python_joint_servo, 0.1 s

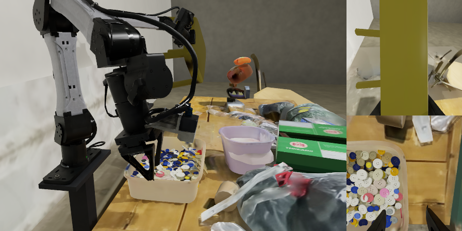R joints -38 84 57 -52 -11 -34, 244 -457 420, 27 3 -96, -4 -100 -5, 50. L joints 21 62 57 -24 -54 -29, 226 542 642, 20 94 -27, 98 -18 10, 46. Camera 358 -947 668, -14 95 -27, 99 14 0
right.servo_j([-0.655, 1.461, 0.995, -0.911, -0.187, -0.586])
right.gripper.move(0.050)
left.servo_j([0.366, 1.074, 0.999, -0.414, -0.938, -0.501])
left.gripper.move(0.046)

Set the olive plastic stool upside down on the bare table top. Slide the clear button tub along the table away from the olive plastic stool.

right.servo_j([-0.652, 1.420, 1.072, -0.971, -0.192, -0.591])
right.gripper.move(0.051)
left.servo_j([0.337, 1.033, 1.051, -0.401, -1.016, -0.449])
left.gripper.move(0.001)
